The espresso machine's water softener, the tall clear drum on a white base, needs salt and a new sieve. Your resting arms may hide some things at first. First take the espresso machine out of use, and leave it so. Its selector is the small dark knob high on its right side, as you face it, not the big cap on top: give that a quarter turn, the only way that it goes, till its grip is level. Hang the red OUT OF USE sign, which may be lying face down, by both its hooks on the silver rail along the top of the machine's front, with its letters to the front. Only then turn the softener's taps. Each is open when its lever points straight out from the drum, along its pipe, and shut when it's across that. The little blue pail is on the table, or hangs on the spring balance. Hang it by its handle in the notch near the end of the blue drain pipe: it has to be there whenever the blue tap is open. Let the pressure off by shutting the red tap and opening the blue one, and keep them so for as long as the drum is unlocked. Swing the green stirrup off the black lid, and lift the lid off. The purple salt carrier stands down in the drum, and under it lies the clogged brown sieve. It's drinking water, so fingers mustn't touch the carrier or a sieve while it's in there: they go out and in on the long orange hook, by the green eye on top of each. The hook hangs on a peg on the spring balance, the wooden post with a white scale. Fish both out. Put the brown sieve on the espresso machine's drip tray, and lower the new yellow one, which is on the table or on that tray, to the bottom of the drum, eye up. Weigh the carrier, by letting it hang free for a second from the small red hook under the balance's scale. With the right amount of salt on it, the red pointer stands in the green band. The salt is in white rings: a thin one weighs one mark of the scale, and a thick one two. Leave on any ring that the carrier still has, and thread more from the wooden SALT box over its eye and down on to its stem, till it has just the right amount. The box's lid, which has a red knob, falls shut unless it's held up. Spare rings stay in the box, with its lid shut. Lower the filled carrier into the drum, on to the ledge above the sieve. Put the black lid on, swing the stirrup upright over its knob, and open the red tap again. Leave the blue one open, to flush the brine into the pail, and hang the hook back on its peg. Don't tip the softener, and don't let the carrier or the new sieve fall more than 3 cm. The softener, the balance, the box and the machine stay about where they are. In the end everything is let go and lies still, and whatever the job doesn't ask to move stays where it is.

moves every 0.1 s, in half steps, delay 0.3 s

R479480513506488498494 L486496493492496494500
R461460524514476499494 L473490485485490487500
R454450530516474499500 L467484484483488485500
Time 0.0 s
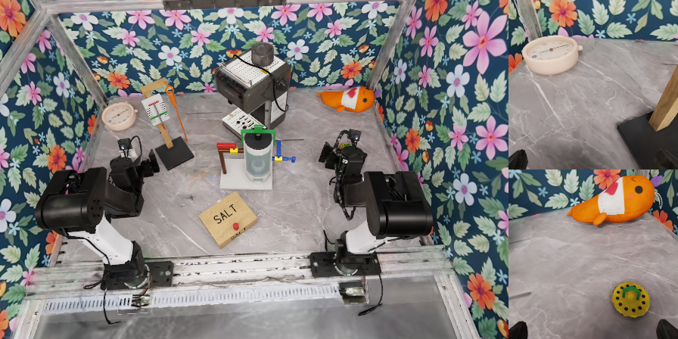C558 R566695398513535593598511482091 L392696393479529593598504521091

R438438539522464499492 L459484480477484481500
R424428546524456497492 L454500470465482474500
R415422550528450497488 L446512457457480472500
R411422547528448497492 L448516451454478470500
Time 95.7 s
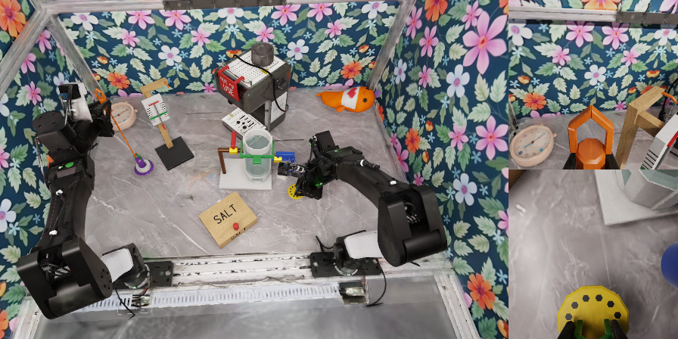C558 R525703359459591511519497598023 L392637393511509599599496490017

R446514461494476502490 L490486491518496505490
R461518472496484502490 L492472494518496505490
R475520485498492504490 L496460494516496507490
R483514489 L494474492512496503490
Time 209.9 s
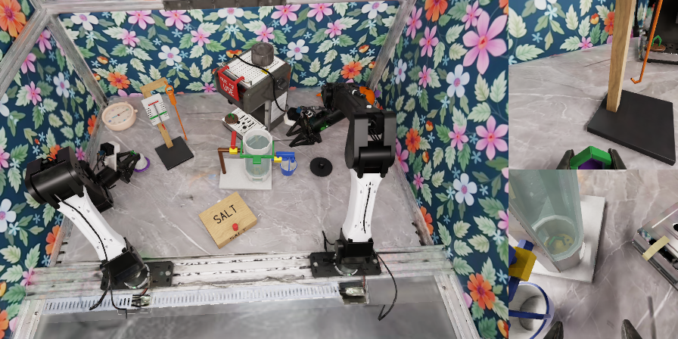C558 R521690401424565490487500599039 L390699395551513585586501449024

L506506494
L504504496
L502504498
hold
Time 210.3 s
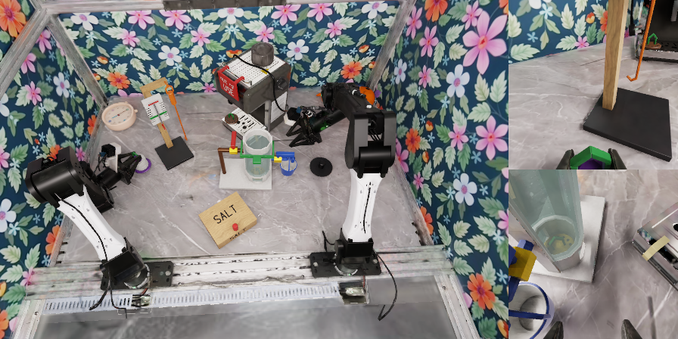C558 R521690401424565490487500599039 L390700394552513584585501447024

hold
hold
L500502500500500498523
L500502500500500498523
L500502500498500498516
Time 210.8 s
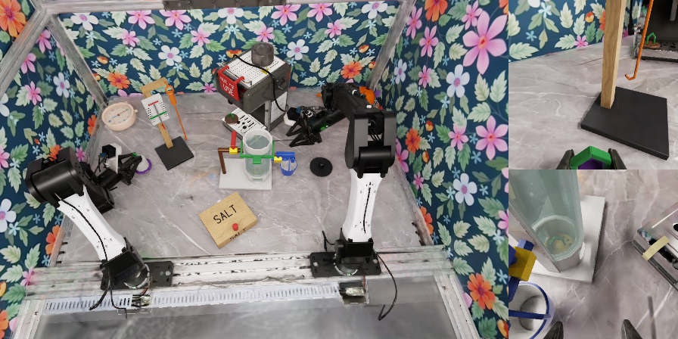C558 R521690401424565490487500599039 L391701394553513584585501447024

L500506500
L500506500494500496500
L500506500494500496500
L491498472492500496500
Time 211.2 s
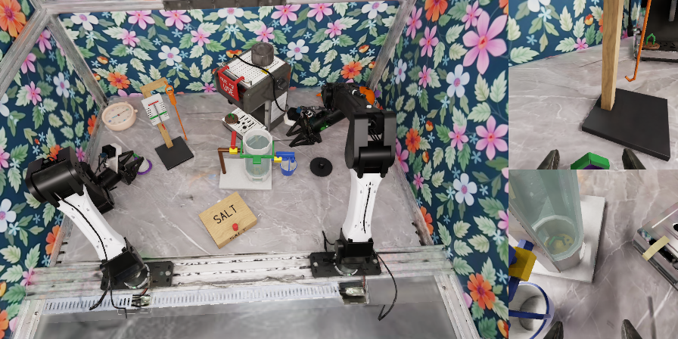C558 R521690401424565490487500599039 L391700394553512584584503447045

L483488445492500496500
L485454435498486498500
L497418444506476502500
L534404468506466502500
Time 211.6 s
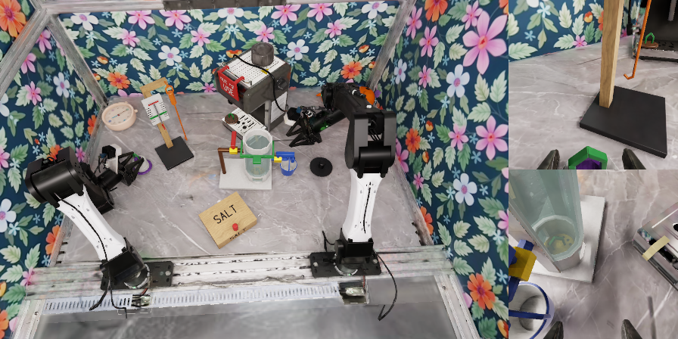C558 R521690401424565490487500599039 L390701392553514584585499447045

L553404489502456498500
L562410503500448494500
L548416506500440492500
L527412513501430490500
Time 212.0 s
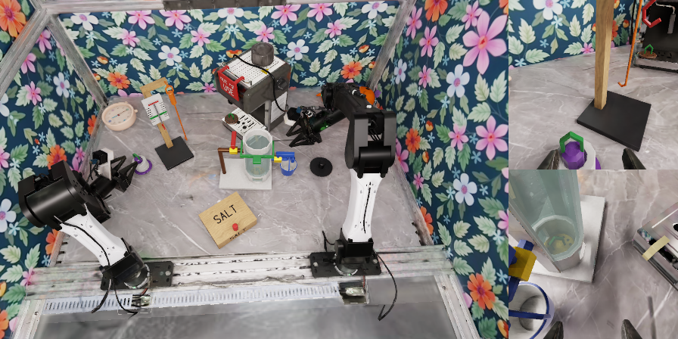C558 R521690401424565490487500599039 L393689383543512589590501456045

L517412519501424488500
L513440525495422488500
L504458532491418489500
L479484525488430493500
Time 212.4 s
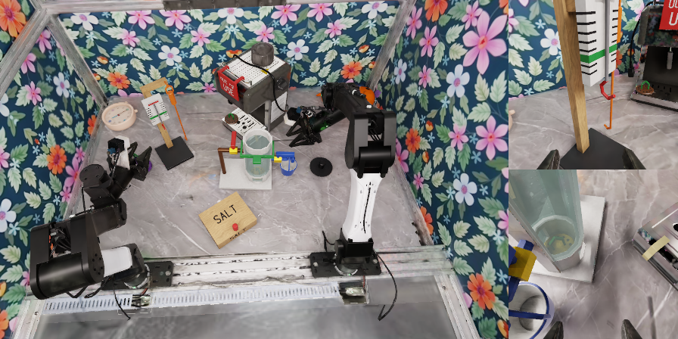C558 R521690401424565490487500599039 L410670383529504596596505471045

L479472525496428494500
L489450525506426494500
L526440535512430495494
L528436536516428495494
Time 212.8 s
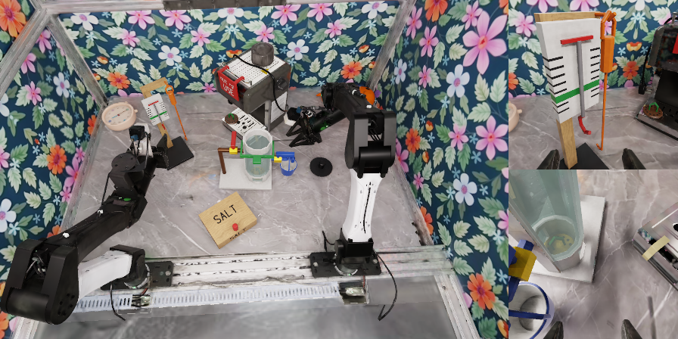C558 R521690401424565490487500599039 L419664387505508600600502495045

L497448520516438493500
L497450518516438491500
L511448521518438491500
L517454521516450491500
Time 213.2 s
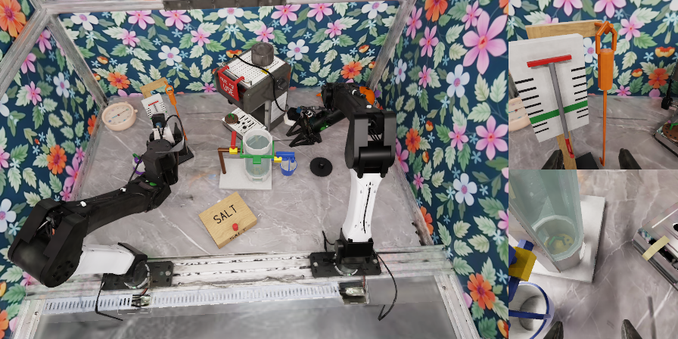C558 R521690401424565490487500599039 L429661394480508598598505519040

L525460521514452495493
L521460521512446497493
L519464519510454497500
L496476530506468498500
